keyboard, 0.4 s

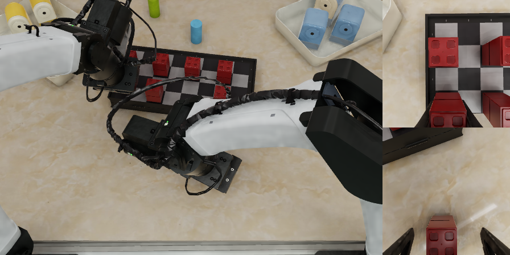R 27 680 331, 24 90 37, 86 -2 -50, 80. L -155 641 506, 8 90 44, 99 -1 -16, 31. Camera 713, -1 85 52, 100 1 0

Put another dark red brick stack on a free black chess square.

R> f9 L> f3 x5
